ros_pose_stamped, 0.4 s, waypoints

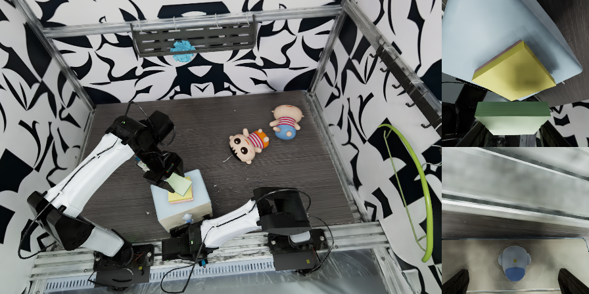R 79 67 48, 60 19 -78, -29 96 1, 87. L 159 88 237, -22 -36 -91, 84 -55 2, 49. Camera -170 -38 909, 55 -3 -83, -8 -100 -2
right_pose: {position: {x: 0.0791, y: 0.0674, z: 0.0482}, orientation: {x: -0.138, y: 0.932, z: 0.054, w: 0.330}}
right_gripper: {position: 0.0871}
left_pose: {position: {x: 0.1588, y: 0.0883, z: 0.2369}, orientation: {x: 0.859, y: 0.463, z: -0.188, w: 0.110}}
left_gripper: {position: 0.0490}

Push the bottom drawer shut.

right_pose: {position: {x: 0.0792, y: 0.0676, z: 0.0491}, orientation: {x: -0.138, y: 0.932, z: 0.055, w: 0.330}}
right_gripper: {position: 0.0875}
left_pose: {position: {x: 0.1617, y: 0.0884, z: 0.2229}, orientation: {x: 0.864, y: 0.455, z: -0.187, w: 0.106}}
left_gripper: {position: 0.0347}
